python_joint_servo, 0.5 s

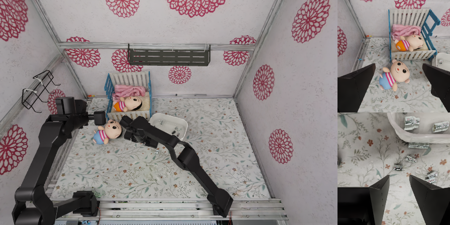R joints 53 137 126 -71 10 70, 322 79 66, 23 1 -97, -29 -95 -8, 36. L joints 0 69 75 -45 1 0, 348 303 287, 77 -1 -63, -1 -100 1, 86. Camera -126 -65 881, 63 0 -77, -1 -100 0
right.servo_j([0.932, 2.388, 2.203, -1.234, 0.177, 1.222])
right.gripper.move(0.036)
left.servo_j([-0.001, 1.200, 1.306, -0.788, 0.014, -0.002])
left.gripper.move(0.086)

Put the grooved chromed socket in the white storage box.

right.servo_j([0.920, 2.417, 2.158, -1.164, 0.173, 1.209])
